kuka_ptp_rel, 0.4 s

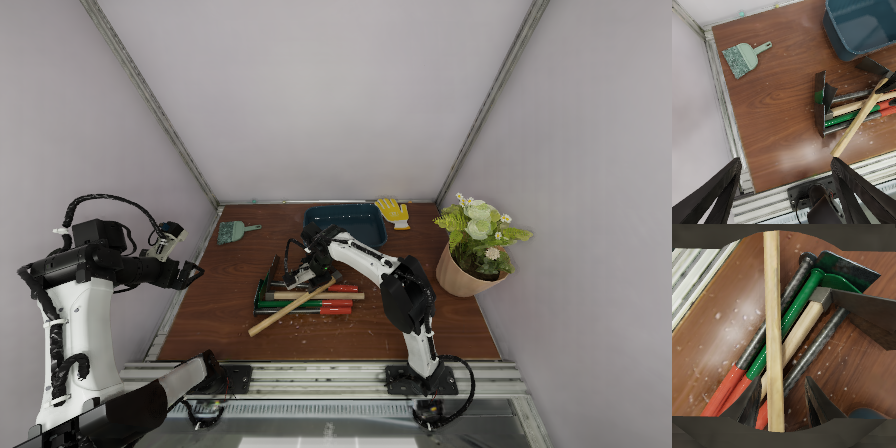R joints 44 117 98 -63 -27 -79, 259 42 104, -21 43 -88, 84 54 7, 47. L joints 27 67 84 -83 21 39, 230 355 278, 50 -15 -85, -29 -96 0, 94. Camera -52 -63 798, 64 1 -77, 0 -100 -1

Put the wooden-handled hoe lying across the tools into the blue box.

R: PTP_REL {A1 0.22, A2 0.69, A3 1.07, A4 -0.77, A5 -0.13, A6 -0.67}
R: GRIP(47.1)
L: PTP_REL {A1 0.00, A2 0.00, A3 0.00, A4 0.10, A5 0.00, A6 0.00}
